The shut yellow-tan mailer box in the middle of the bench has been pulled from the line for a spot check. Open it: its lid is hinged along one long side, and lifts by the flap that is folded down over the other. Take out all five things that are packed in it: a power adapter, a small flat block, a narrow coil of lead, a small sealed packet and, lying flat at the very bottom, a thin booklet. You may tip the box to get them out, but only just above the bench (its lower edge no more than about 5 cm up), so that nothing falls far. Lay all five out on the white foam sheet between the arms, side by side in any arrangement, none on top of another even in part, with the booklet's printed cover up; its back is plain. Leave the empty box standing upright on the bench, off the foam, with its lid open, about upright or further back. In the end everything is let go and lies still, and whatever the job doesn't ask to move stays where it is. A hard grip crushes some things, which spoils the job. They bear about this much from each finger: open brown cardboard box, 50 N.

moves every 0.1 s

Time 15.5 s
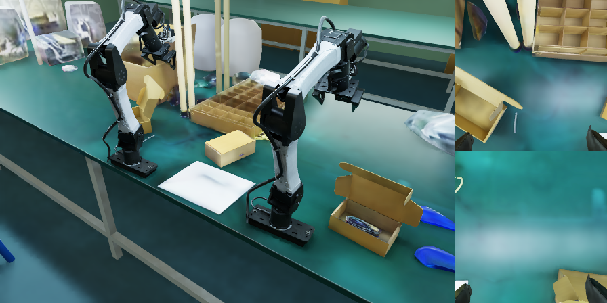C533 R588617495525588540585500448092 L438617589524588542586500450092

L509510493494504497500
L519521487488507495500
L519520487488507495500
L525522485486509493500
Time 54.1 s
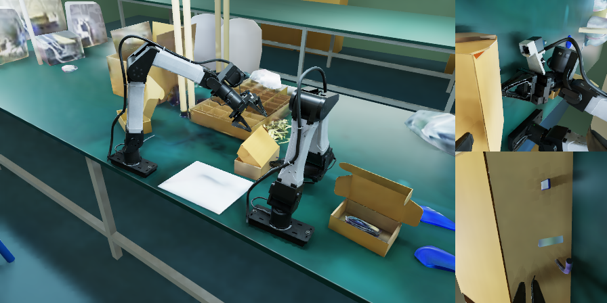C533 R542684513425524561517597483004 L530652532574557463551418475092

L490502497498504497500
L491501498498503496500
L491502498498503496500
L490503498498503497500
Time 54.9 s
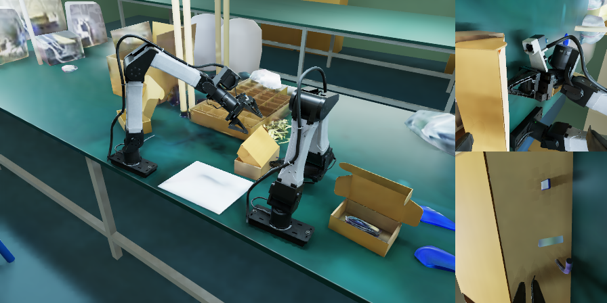C533 R542684513425524561517597483004 L527654533575553461548415477092

L497497496500503499500
L497497496
L497498496
L498499498
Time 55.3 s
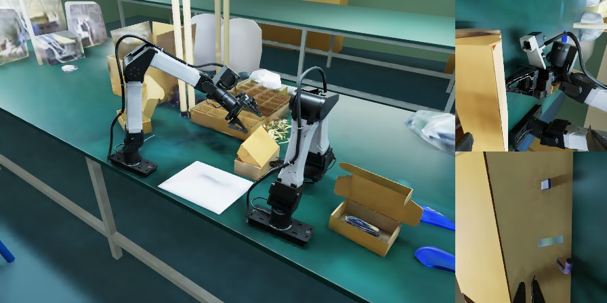C533 R542684513425524561517597483004 L526653532575552460546415476092

L499501498
L499502499
hold
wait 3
L493508504497500496500
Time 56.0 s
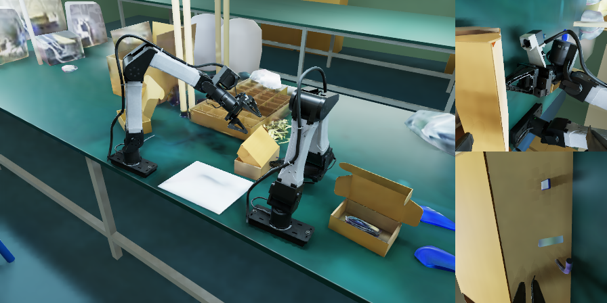C533 R542684513425524561517597483004 L526654532576551459545414475092

L485516508495500491500
L484521508493500491500
L486522503491501492500
L497516496492501495500
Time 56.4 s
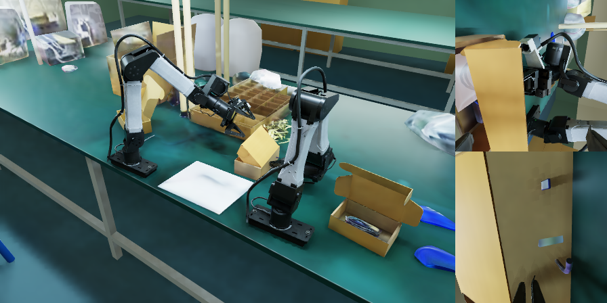C533 R542684513425524561517597483004 L522658535582538458531408478092

L504517492492501499500
L513519489493501503500
L518521487495500504500
L522518485496500504500
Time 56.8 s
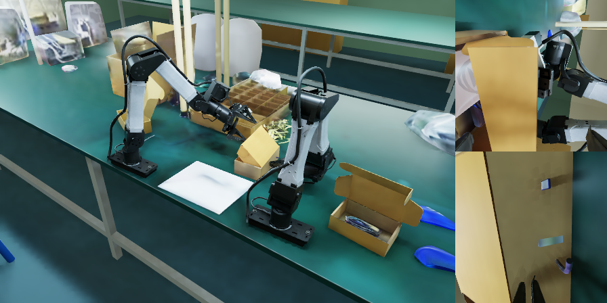C533 R542684513425524561517597483004 L524663532582536456531407482092

L525513487498499502500
L524505493
L520501497
L518491498501498502500
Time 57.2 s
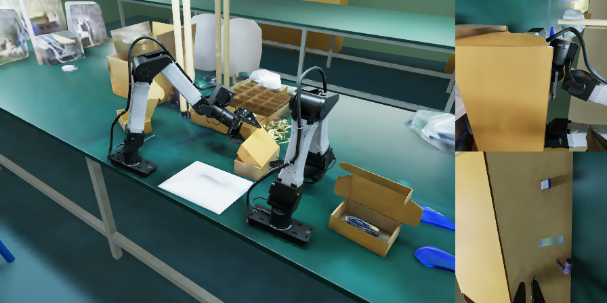C533 R542684513425524561517597483004 L528665530581537455533407483092

L518483497502498503500
L520478496503498504500
L521473496506499503500
L521470496507499502500
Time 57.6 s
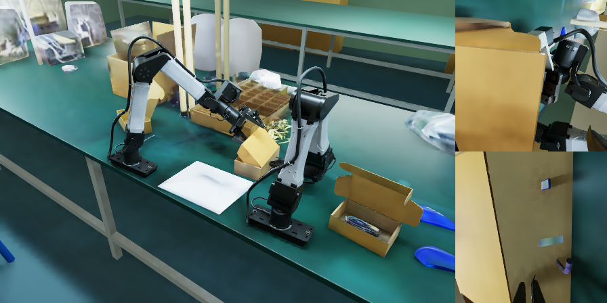C533 R542684513425524561517597483004 L530663528576547455544412484092

L521470496509499500500
L518475498508499498500
L515481500506499496500
L511485501504499495500
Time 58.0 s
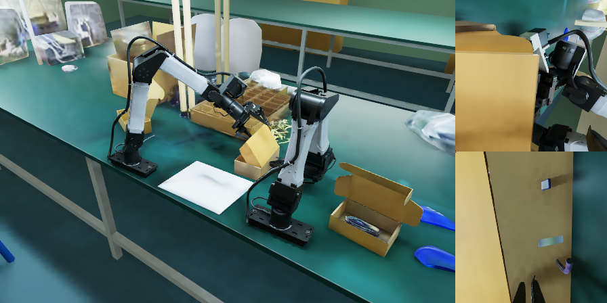C533 R542684513425524561517597483004 L533660527575551457547414480092

L510487500503499496500
L509487500503499496500
L509487500503499496500
L508489500502500496500
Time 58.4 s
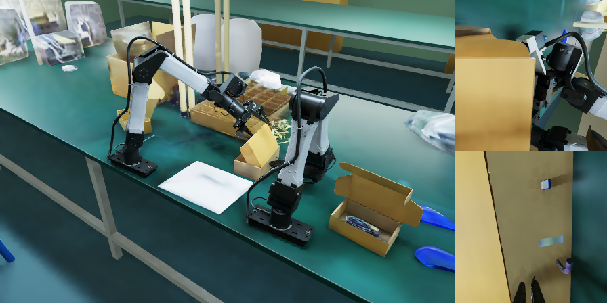C533 R542684513425524561517597483004 L534658527576550458545414479092

L506491500502500497500
L503495500
L501498499
hold
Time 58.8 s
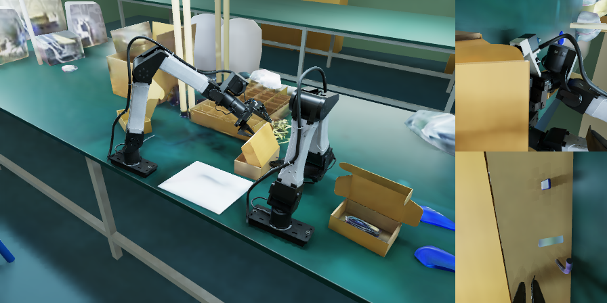C533 R542684513425524561517597483004 L535657527577549459544413477092

hold
hold
L508493495501500503500
L516488490503500507500
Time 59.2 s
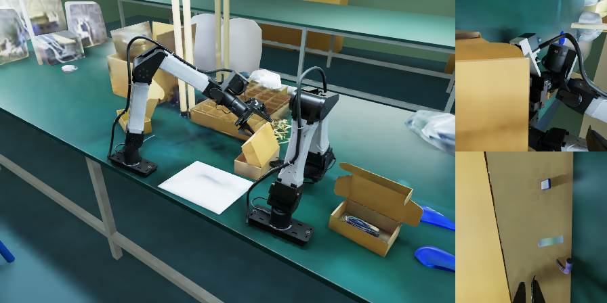C533 R542684513425524561517597483004 L535656527576550459545414477092

L528485485505500509500
L534494484506500510500
L537511485506499512500
L538519486506498512500
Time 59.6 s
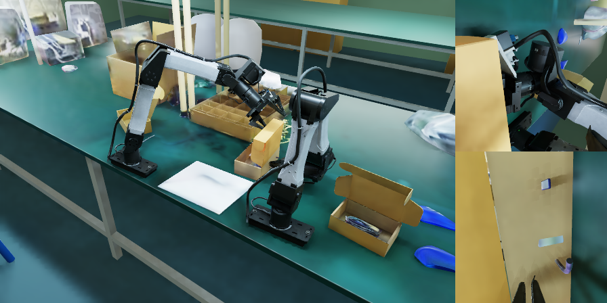C533 R542684513425524561517597483004 L547646519571559461551419471092

L528521492504497509500
L521523495503497508500
L516526498502497510500
L520529495502497510500
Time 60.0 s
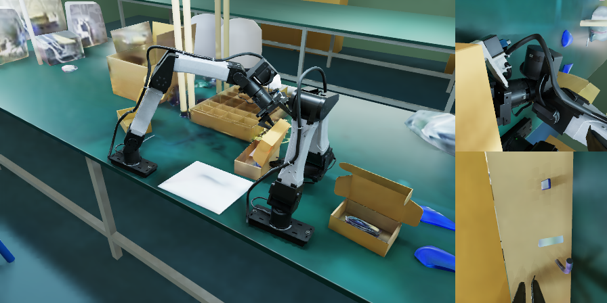C533 R542684513425524561517597483004 L554646516568563463554423467092

L522533492501498509500
R505500496 L519535492501498508500
R510499492 L515536494500498507500
R522497490504500497500 L511535497500497508500
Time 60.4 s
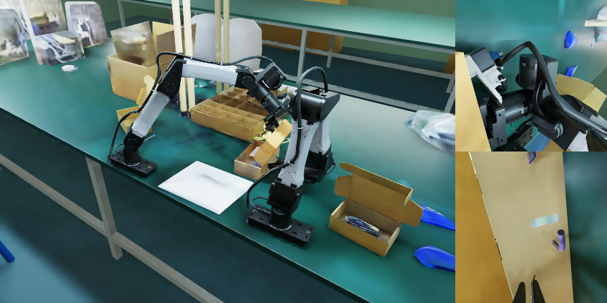C533 R541683509423525559511596474004 L560649513567565465556424465092

R535496490509500493500 L509533498500497508500
R538498487513499490500 L508535498500497509500
R536501487516498486500 L508536498500498509500
R529504489515496484500 L506536499500498509500
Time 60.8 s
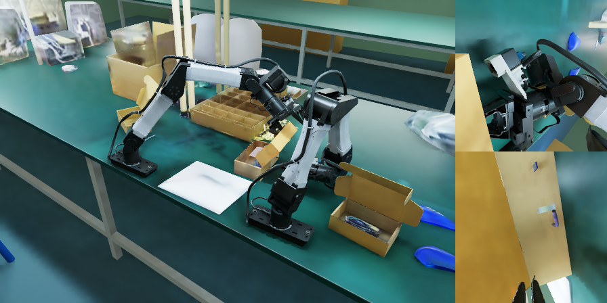C533 R550679504424521561507597475004 L563651512566567466557426465092

R524505489512496486500 L505536499500498509500
R520505490508496490500 L504535499500498508500
R518506490505497493500 L504534499500498508500
R515506491503497494500 L503533499499498508500
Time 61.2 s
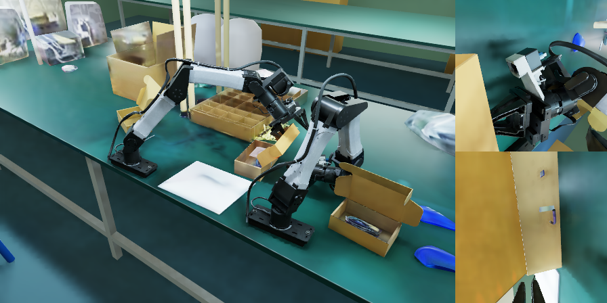C533 R556678501425522562514598483004 L565654511565569466559427464092

R512506493502497495500 L502532500499498508500
R511505494501498496500 L501532501499498508500
R511505494 L501532500500498508500
R511504493 L501533500500498508500
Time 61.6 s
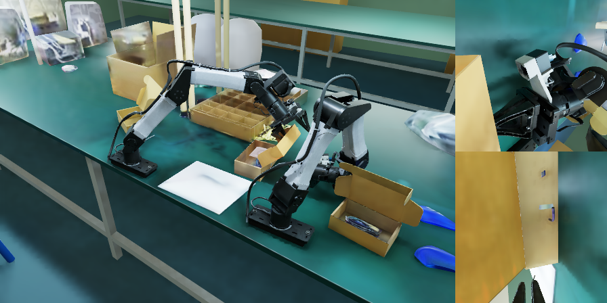C533 R558677499425523562517597485004 L565655511564569467559428464092

R512504493 L501533500500498508500
R510505494 L500533500500498508500
R508507496 L500531501499498508500
R506507498 L499530501499498507500
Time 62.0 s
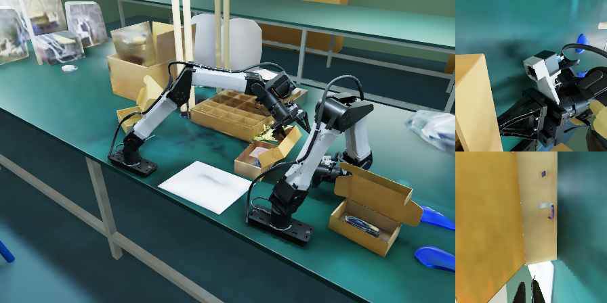C533 R559676498425523562518597485004 L566656511563570467560429464092

R505507498 L499529501499498507500
R505507499 L499529501499498507500
R505507499 L499529501499499507500
R504505499 L499526501499499506500
